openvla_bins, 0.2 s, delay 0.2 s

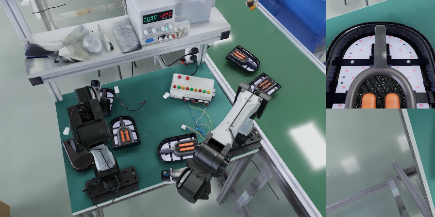R 99 248 886, -12 49 86, 2 -87 50, 78. L -286 -22 1222, 4 -20 98, 100 5 -3, 71. Camera 1031, 0 -59 -81

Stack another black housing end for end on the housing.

128 128 128 128 128 128 213 128 128 128 128 128 128 190
